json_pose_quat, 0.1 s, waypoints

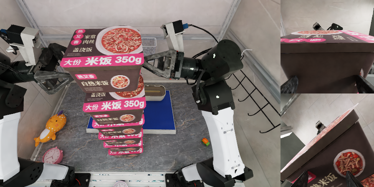R 188 -79 650, 1 99 17, 76 10 -64, 58. L 180 105 646, 8 -99 10, -100 -8 -4, 88. Camera -110 -73 875, 64 1 -77, 1 -100 0
{"right": {"position": [0.188, -0.079, 0.650], "rotation": [0.692, -0.587, -0.269, -0.322], "gripper": 0.058}, "left": {"position": [0.180, 0.105, 0.646], "rotation": [0.494, 0.483, -0.464, 0.555], "gripper": 0.088}}

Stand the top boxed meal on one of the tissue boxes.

{"right": {"position": [0.226, -0.050, 0.662], "rotation": [0.712, -0.577, -0.272, -0.293]}, "left": {"position": [0.224, 0.117, 0.655], "rotation": [0.484, 0.502, -0.434, 0.570]}}
